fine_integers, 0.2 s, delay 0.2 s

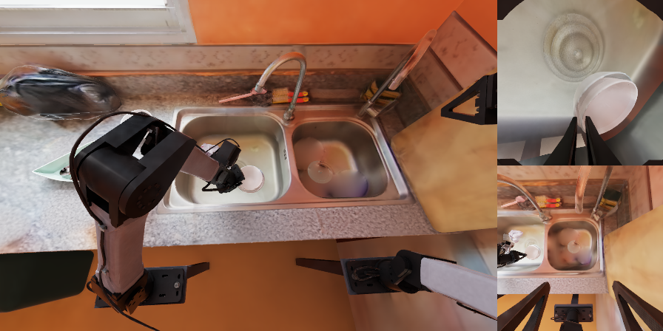R 273 -353 515, 50 0 -87, 0 -100 0, 92. L 312 75 80, 14 -33 -93, 39 -85 36, 14. Camera 62 56 748, 44 -4 -90, -4 -100 2
27266,-35348,51496,-30323,86,-8114,9200,31168,7544,7979,27102,5938,1005,1363

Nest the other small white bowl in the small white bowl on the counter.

27263,-35336,51518,-30317,91,-8123,9200,31454,7513,8359,27099,5936,1010,0
